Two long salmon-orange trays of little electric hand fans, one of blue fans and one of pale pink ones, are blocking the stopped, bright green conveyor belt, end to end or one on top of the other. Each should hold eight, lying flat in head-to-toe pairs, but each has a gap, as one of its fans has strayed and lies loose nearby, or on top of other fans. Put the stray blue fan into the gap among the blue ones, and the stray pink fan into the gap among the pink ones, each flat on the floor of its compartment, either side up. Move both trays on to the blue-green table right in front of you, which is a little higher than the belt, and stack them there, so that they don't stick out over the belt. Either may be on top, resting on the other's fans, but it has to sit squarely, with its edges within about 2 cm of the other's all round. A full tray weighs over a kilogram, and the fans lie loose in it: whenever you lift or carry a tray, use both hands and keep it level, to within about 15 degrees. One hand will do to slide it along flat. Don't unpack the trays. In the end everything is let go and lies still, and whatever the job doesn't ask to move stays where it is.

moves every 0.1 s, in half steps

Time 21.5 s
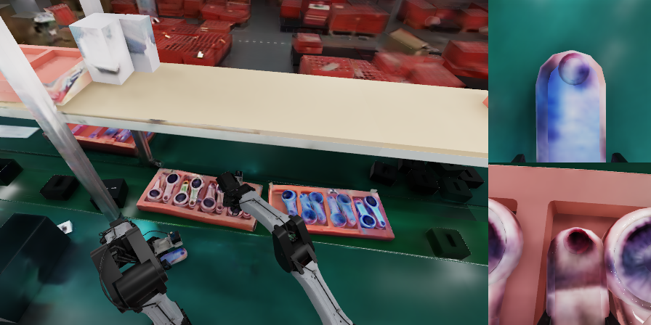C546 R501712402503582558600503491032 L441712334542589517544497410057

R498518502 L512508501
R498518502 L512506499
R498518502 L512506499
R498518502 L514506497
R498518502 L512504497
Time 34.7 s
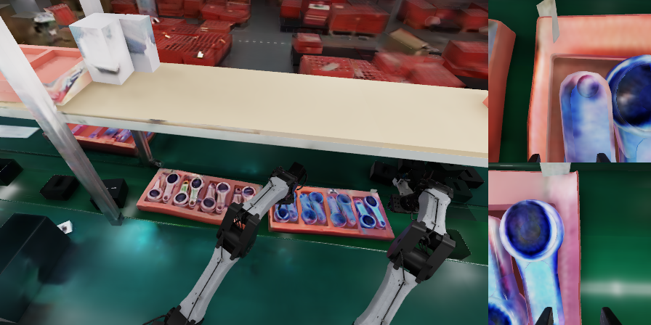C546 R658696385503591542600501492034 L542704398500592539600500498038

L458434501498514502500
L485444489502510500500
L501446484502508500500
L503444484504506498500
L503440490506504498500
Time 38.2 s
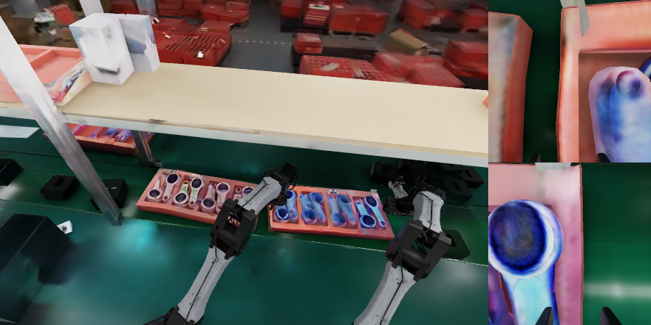C546 R658703387502591541600501493034 L538707397501593538600502493038

R503526508 L502496504
R501530508 L500500500
R498530506 L500500500
R498526504
R498520504
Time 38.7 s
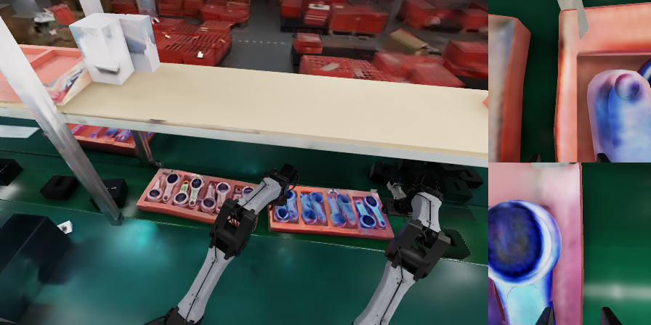C546 R659706388503591542600500493034 L538708398501592539600501493038

R500516504
R500514502
R498514502
R498512502
R498508500
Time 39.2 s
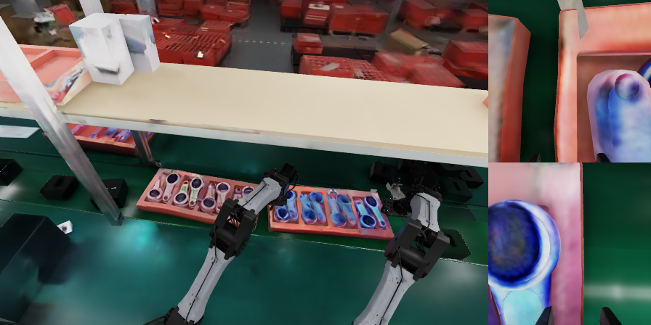C546 R659708388503591541600500493034 L538708398501592539600501493038

R500504500
hold
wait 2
R500502500502500500494 L500502500502502498490
R500508500502500500494 L500506500502502498490
R500516500 L496516500500500500495
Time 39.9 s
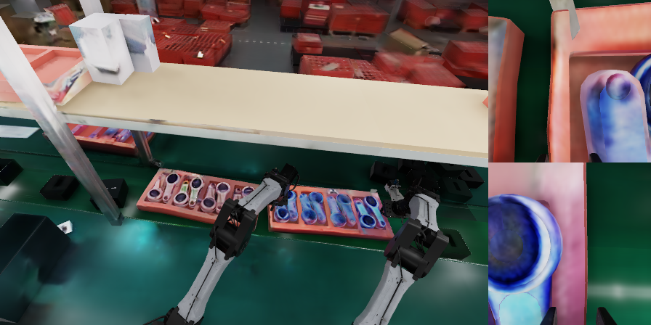C546 R658710388502591541600501493028 L539708398503592539600500493028

R502512502 L490524501
R502512500 L490530501
R500514500 L490534501
R498512498 L490536501
R496510496 L490536501
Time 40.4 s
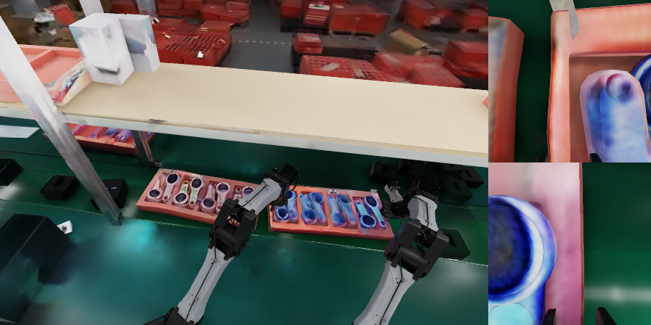C546 R659712389503591542600500493028 L539708398503592540600499493028

R496510496 L490536501
R496510496498500502510 L490536501498500502510
R496510496498500502510 L490536501498500504510
R494510496498500504506 L494536500498500502506
R488510497 L498536500
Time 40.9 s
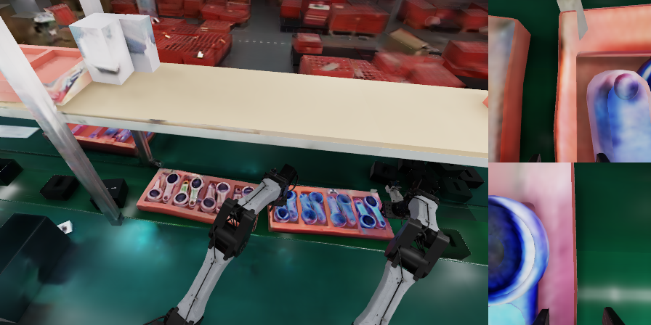C546 R660711389505590542600499492037 L538708398502591540600501493037

R488510497 L498536500
R488510497 L498536500
R488516497 L500542500
R488522497 L500548500
R486522497498498506483 L500548500496502500484
R484522497498498506483 L502548500496502500484
R488520497496500502470 L496548500496500502470
R498520496496502498479 L488548501494498504479
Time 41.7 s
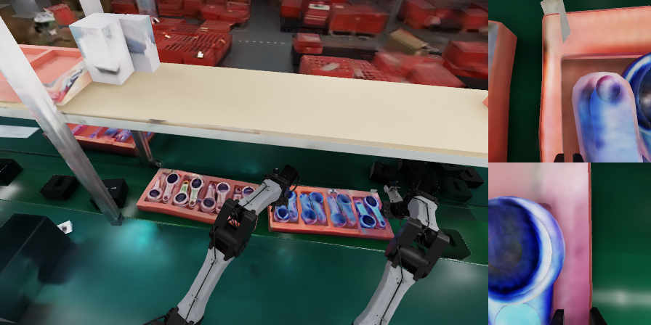C546 R658712389501590544600502493018 L540709398505591542600498492004

R500520494496502498482 L484546499494498506494
R500518496494500498482 L484536495494498506500
R500518494494500498482 L484536495494498506500
R502518494494500498490 L484536495494498506500
R502518494494502498490 L484536495494498506500
R502518494494502498490 L484536495494498506500
R502520494494500498490 L484536495494498506500
R500520494494500498490 L484536495494498506500
R502520494494502498490 L484536495494498506500
R502520494494502498490 L484536495494498506500
R502520494494502498490 L484536495494498506500
R502520494494502498490 L484536495494498506500
R500520494494500498490 L490514497494498506514
R502520494494500498490 L496490498494498506509
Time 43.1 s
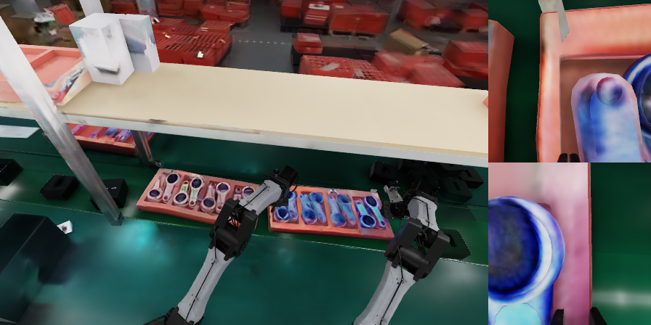C546 R658712389501590544600502493018 L541709398505591541600498492007

R502518494494502498490 L484484497494498506525
R502520494494502498490 L478478493494498504517
R502520494494502498490 L483480491496500502511
R502518494494500498490 L495480490
R502520494494500498490 L501478490
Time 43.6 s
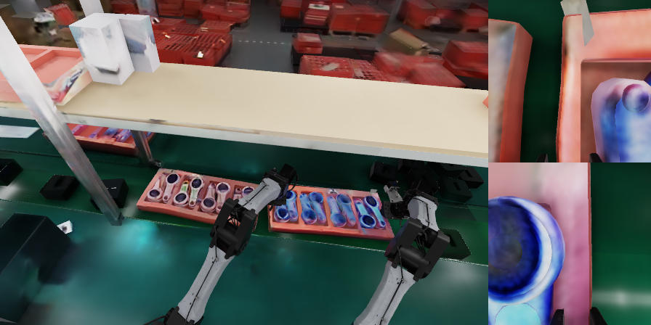C546 R658712389501590544600502493018 L537709399501592540600502495028

R502520494494502498490 L501478490
R502520494494502498490 L501478490
R502520494494502498490 L501478490
R502520494494502498490 L501478490
R502520494494502498490 L504478494
R502520494494502498490 L504476498
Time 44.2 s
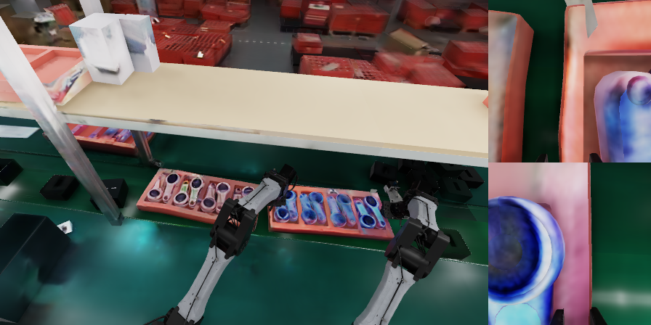C546 R658712389501590544600502493018 L537709398500592538600502494028

R502520494494502498490 L504478498
R500520494494500498490 L502484500
R500520494494500498490 L502490502
R502518494494500498490
R502520494494502498490 L500506500
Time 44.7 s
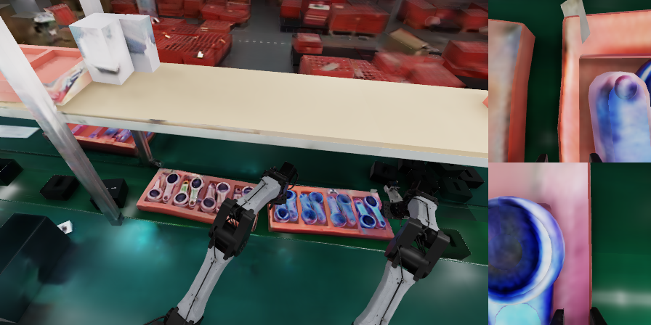C546 R658712389501590544600502493018 L537706398502592539600501494028

R502520494494502498490 L500508500
R502520494494502498490 L500506500
R502520494494502498490 L500506500
R502520494494502498490 L500506500
R502520494494502498490 L500506500
R502518494494502498490 L500506500
R502520494494500498490 L500506500
R502520494494500498490 L500506500
R502518494494502498490 L500506500
R502520494494502498490 L500506500
R502520494494502498490 L498506500
R502520494494502498490 L500514500
R502518494494502498490 L500520500
R502520494494502498490 L502526502
R502518494494500498490 L502528506
R502520494494502498490 L502528506
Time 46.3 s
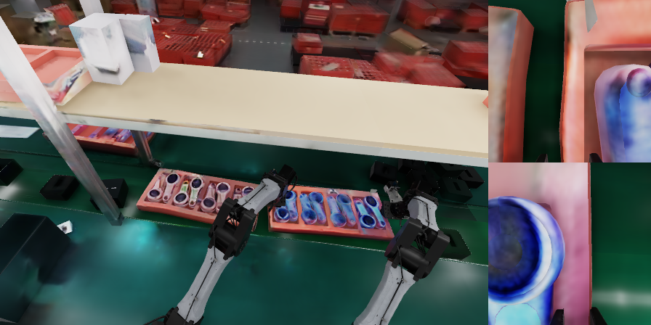C546 R658712389501590544600502493018 L537709397501592538600502494028

R502520494494502498490 L505526508
R502520494494502498490 L504526506
R502520494494500498490 L504526506
R502520494494502498490 L504526506
R502518494494502498490 L504526506500500498513
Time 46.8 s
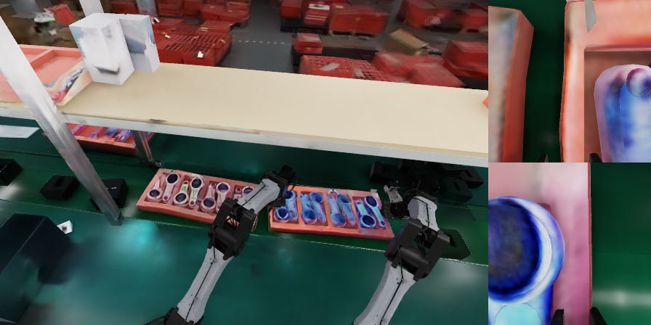C546 R658712389501590544600502493018 L536709397501592539600502494031

R502520494494502498490 L504526506500500498513
R500520494494500498490 L509526507502500498508
R502518494494500498490 L513526509
R502518494494502498490 L513526509
R502520494494502498490 L514526507
R502520494494502498490 L514532507
R502520494494502498490 L512538507
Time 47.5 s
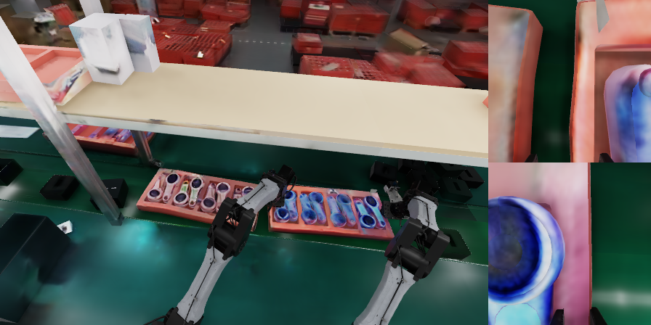C546 R658712389501590544600502493018 L535709397499592539600503494041

R502520494494502498490 L518538507500500494480
R502518494494502498490 L523538509500500494480
R502520494494500498490 L514536507500500498468
R502520494494500498490 L506536506498498500479
R502518494494502498490 L500540504498498504494
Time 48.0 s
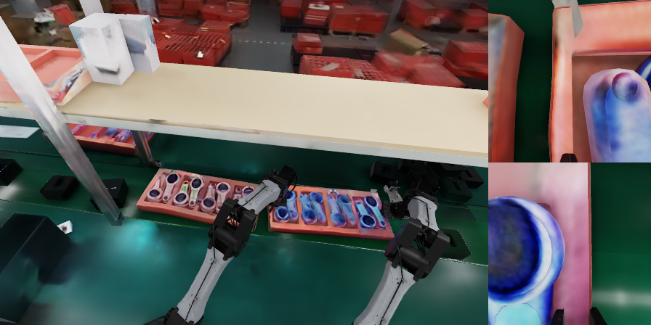C546 R658712389501590544600502493018 L539709398504591541600499493000

R502520494494502498490 L498536500
R502520494494502498490 L498536502
R502520494494502498490 L496536502496498504500
R502520494494502498490 L496536502
R502520494494500498490 L498536502
R502520494494500498490 L498536502
R500518494494500498490 L498536502
R502520494494502498490 L498536502
R502518494494502498490 L498536502
R502520494494502498490 L498538502
R502520494494502498490 L496536502
R502520494494500498490 L496512502496498504529
R502518494494502498490 L496488502496498504529
R502520494494502498490 L496490500496496504519
R502520494494502498490 L498494500
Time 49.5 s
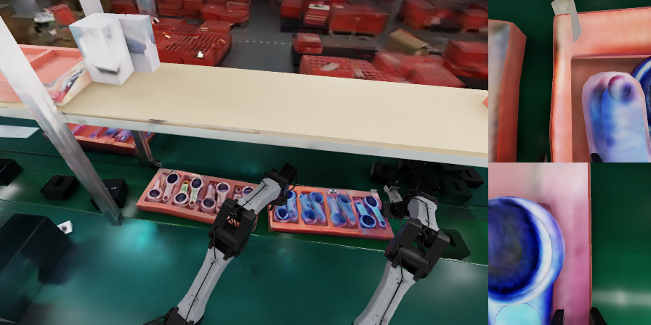C546 R658712389501590544600502493018 L539707398504591540600499493029

R502518494494502498490 L496506498
R502520494494502498490 L494510498
R502518494494500498490 L496508502
R502518494494500498490 L498508502
R502518494494502498490 L500506502
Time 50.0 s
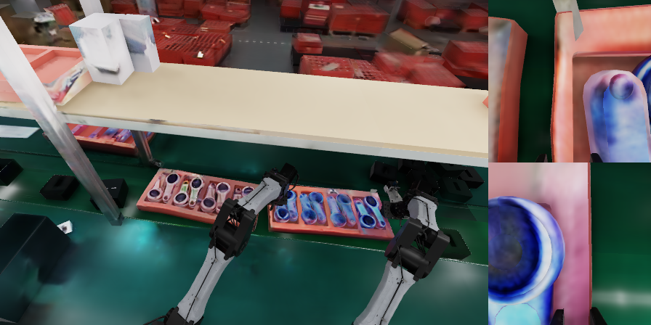C546 R658712389501590544600502493018 L538708398503592539600500493029

R502518494494502498490 L498506500
R502520494494502498490
R502520494494502498490
R502520494494502498490
R502520494494500498490
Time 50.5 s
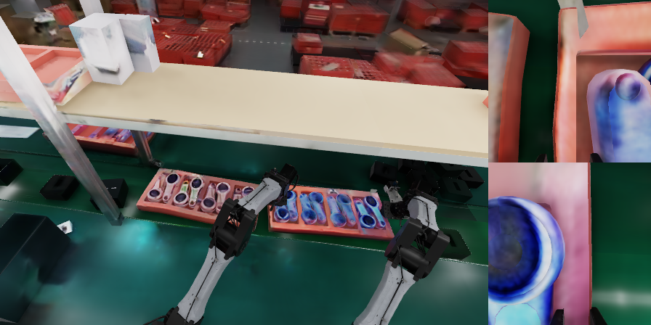C546 R658712389501590544600502493018 L538708398502592539600501494029

R502520494494500498490 L500506502
R502518494494502498490 L500514502
R502520494494502498490 L500518502
R502518494494502498490 L502524502
R502520494494500498490 L500530500
R502518494494502498490 L500534498
R502518494494502498490 L498532496
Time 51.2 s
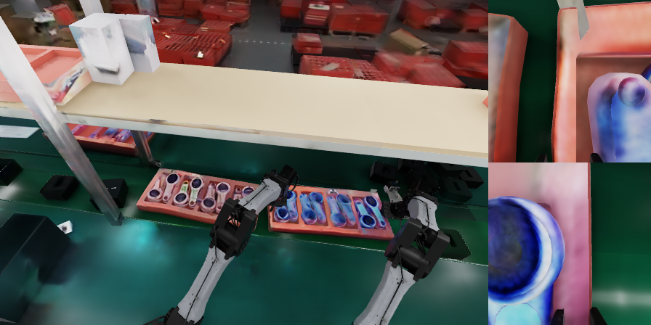C546 R658712389501590544600502493018 L538710398501592540600501494029

R502520494494502498490 L500526496
R502520494494502498490 L502520498
R502520494494500498490 L502516498
R502518494494502498490 L502514498
R502518494494502498490 L502514498
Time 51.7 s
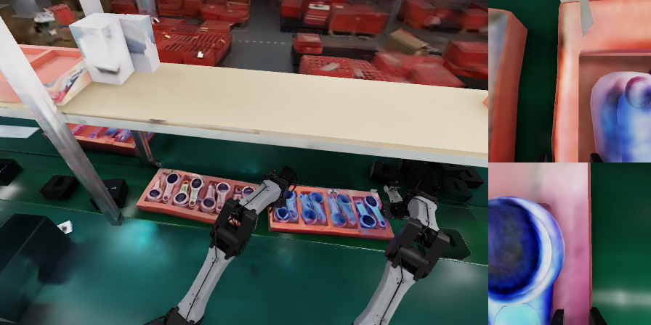C546 R658712389501590544600502493018 L538712398501592540600501494029

R502520494494502498490 L502512498
R502520494494502498490 L502510498
R502518494494500498490 L502506498
R502520494494502498490 L504504498
R502520494494502498490 L504504498
R502520494494502498490 L504504498
R502520494494500498490 L502504498
R500520494494500498490 L502504498
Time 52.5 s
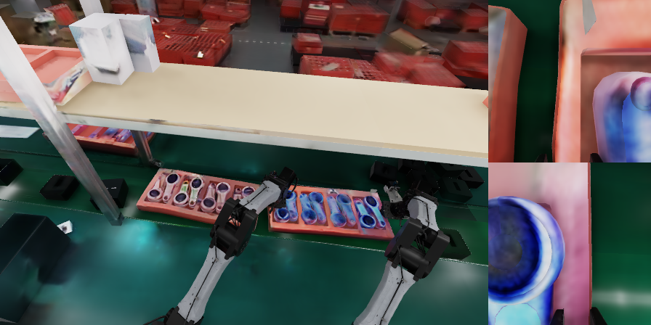C546 R658712389501590544600502493018 L538713398501592540600501495029

R502518494494502498490 L502504498
R502520494494502498490
R502520494494502498490
R502518494494502498490
R502520494494502498490 L500504500500502500492
R502518494494502498490 L498506500500502500492
R502520494494500498490 L498506500500500502475
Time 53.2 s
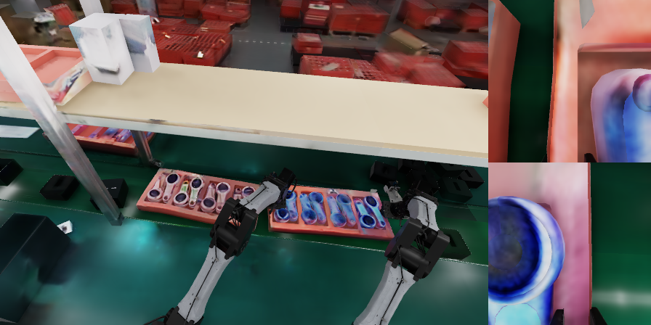C546 R658712389501590544600502493018 L538714398503592539600500494020

R500520494494500498490 L498498500500500502479
R502520494494502498490 L498494500502500502483
R502520494494502498490 L496494502502500502483
R502520494494502498490 L496496502500500502483
R502520494494502498490 L496496502
R502518494494500498490 L496494502
R502518494494500498490 L498494500
R502520494494502498490 L498496500
R502520494494502498490 L498496500
R502520494494502498490 L498496500
R502518494494502498490 L498496500
R502518494494502498490 L498496500
R502520494494502498490 L496496500
R502520494494500498490 L498496500
R500520494494500498490 L498496500
R502520494494502498490 L498496500
R502488494496500498490 L498470500
R502458494 L498446498
R500428496498500500490 L500422498
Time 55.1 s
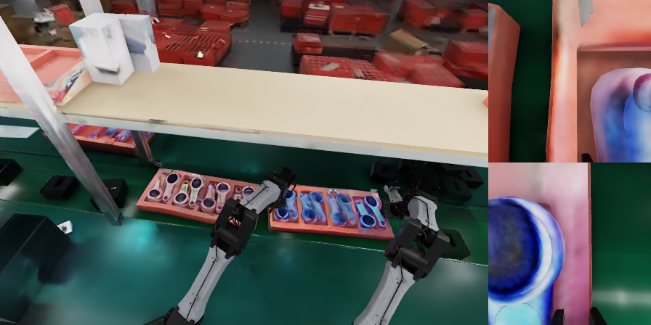C546 R658711389501590543600503493018 L538713398502593538600501493018

R502400496 L500402496
R502404496 L498414498
R508412501508500493490 L504432506508498493490
R512424503512502493490 L509450511511500491490
R512426507512502493490 L509454515513500491490
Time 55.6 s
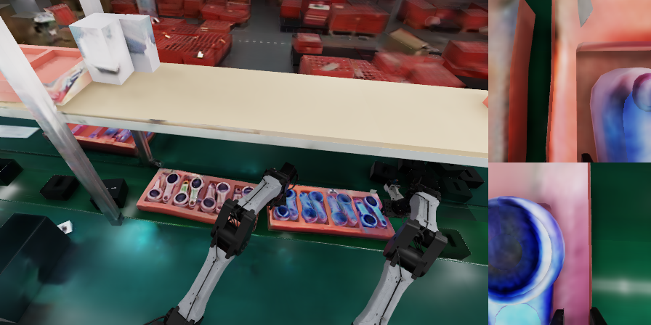C546 R656709387498593538600505493018 L536708395499595532600503494018

R513426511514502493490 L511452519515500491490
R513424511516500493490 L511452521515500491490
R511428513516500493490 L509452521516500493490
R507434514514500493490 L507454520516500493490
R505438512514500495490 L507456518514500495490
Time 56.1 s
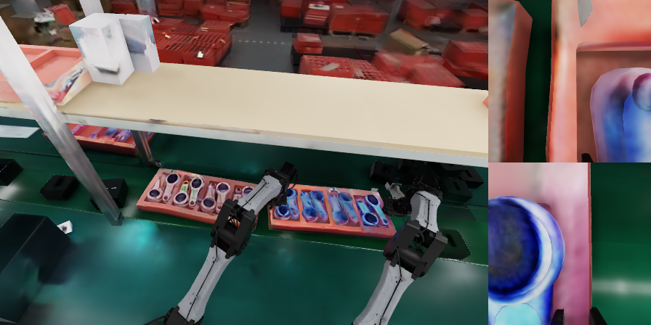C546 R657706388499592539600503493018 L537707396501594533600501494018

R503446510512500495490 L505458516512500495490
R503458508510500497490 L503468512510500497490
R500476506506500498490 L503480510508498497490
R500494504 L502492506
R500506502 L502504502
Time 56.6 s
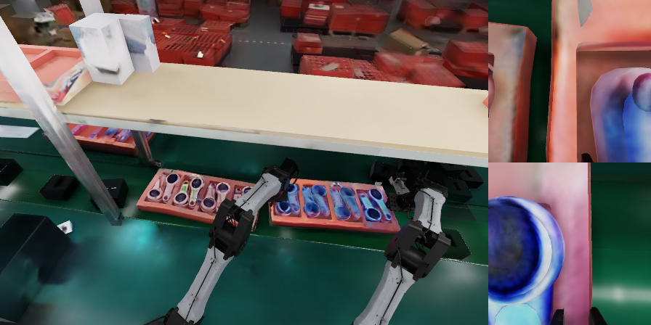C546 R657698389501590543600502493018 L538701397503592538600500493018

R500510502 L502506502
R500510502 L502506502
R500510500 L502506502
R502510500 L502506502
R502510500 L500506500
R502510500 L500508500
R500510498 L500508500
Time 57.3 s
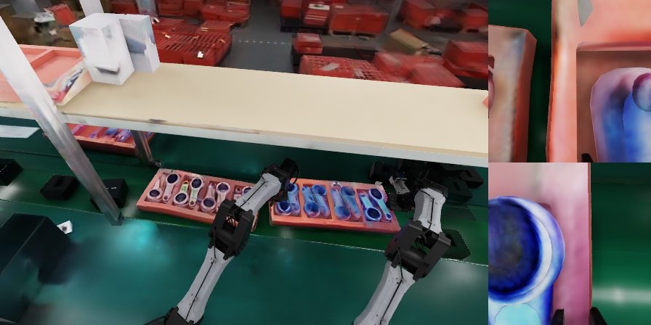C546 R657698389501590544600502493018 L538701398503592539600500493018

R500510498 L500508498
R500510498 L500506498
R498508474 L498504476
R495506450 L495500454
R489500423 L491494428498500500490
R492474410 L495478420
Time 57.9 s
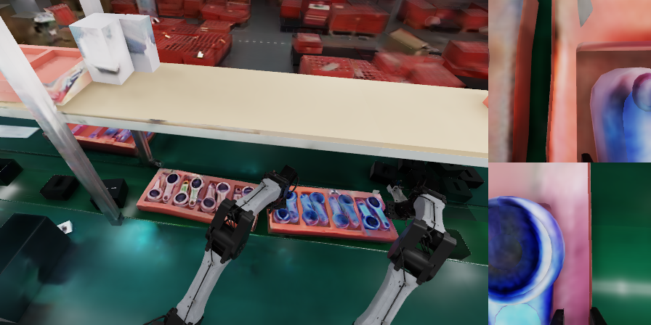C546 R655705381499592540600504494018 L536705389501594535600502494018

R497456418508502495490 L500468432508502495490
R497454422510502495490 L502470436510502495490
R495468422510502497490 L498476436508502497490
R491486422 L493488430
R489494419 L491492424
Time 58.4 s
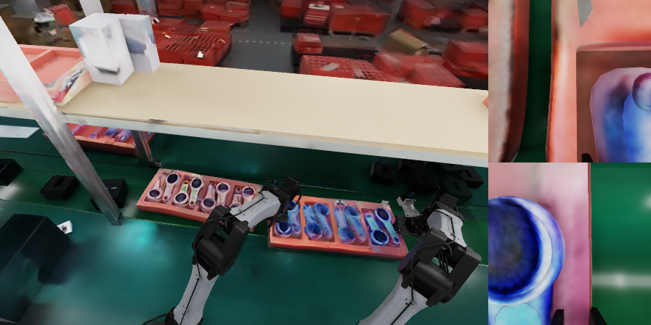C546 R654700363502591542600502491018 L535702373503593537600500491018

R489494419 L491494420
R487492421 L491494422502500500490
R487490419504500500490 L491492422
R487492417 L491494422
R487496417 L489496423
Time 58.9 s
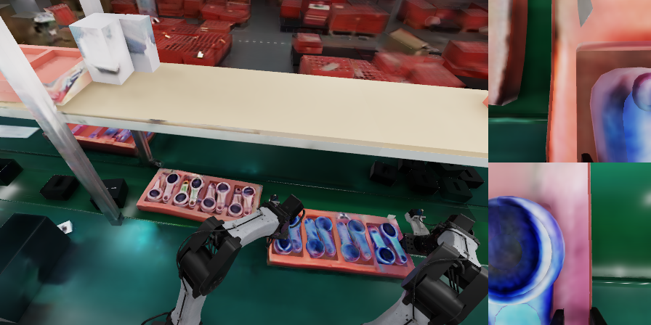C546 R653698345503590544600502490018 L533701357504592538600500490018

R485500417 L489498419
R482502415 L489500417500500500490
R483504417500498502490 L487502417
R482506413 L487502417
R482508411498500502490 L486500415
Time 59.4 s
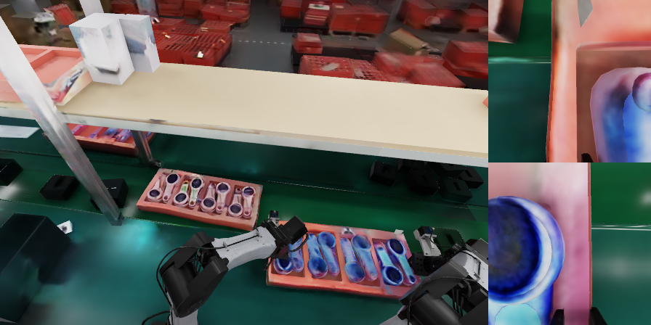C546 R651697329504589545599501490018 L532701341505591540599499490018

R480512411 L486502415
R481524419 L487514423
R482534433496500504490 L488524433494500504490
R483540447494498504490 L488528447494500504490
R486544469496498504490 L492534466
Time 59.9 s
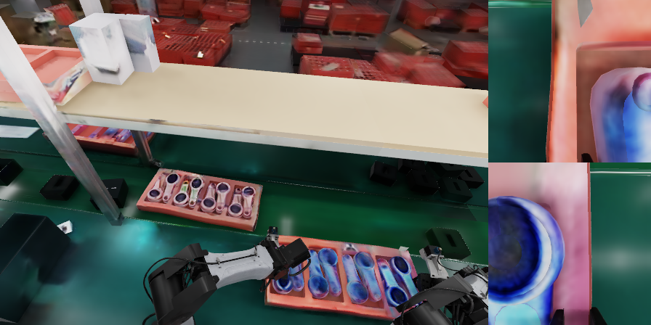C546 R649700315504589545599501489018 L530703328505592540599499489018

R489540487 L495534484
R490540495 L496532494
R492536497 L498528496
R494536496 L500528496
R496538496 L502530496
